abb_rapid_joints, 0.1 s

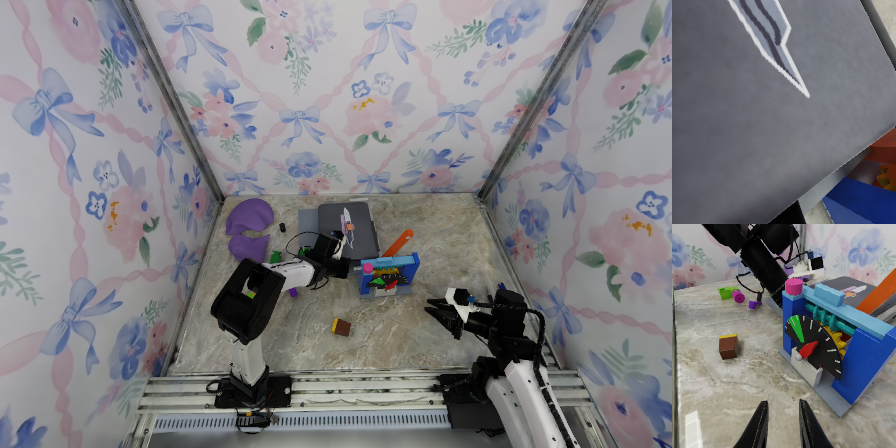R joints -8 28 12 -21 -63 -34, 180 -180 157, 49 83 -26, 86 -51 0, 23. L joints -31 105 55 1 13 -18, 368 46 53, 43 -52 -74, -38 -85 37, 0. Camera -116 85 900, 62 -1 -78, -1 -100 0
T_ROB_R: MoveAbsJ [-8.1,27.5,12.0,-20.6,-62.9,-33.9], vmax, fine, tool0;
T_ROB_R: g_MoveTo 23.0;
T_ROB_L: MoveAbsJ [-30.6,105.4,55.3,0.9,13.0,-18.2], vmax, fine, tool0;
T_ROB_L: g_MoveTo 0.0;

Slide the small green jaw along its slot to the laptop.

T_ROB_R: g_MoveTo 22.9;
T_ROB_L: MoveAbsJ [-30.7,104.0,53.8,1.4,12.8,-18.0], vmax, fine, tool0;
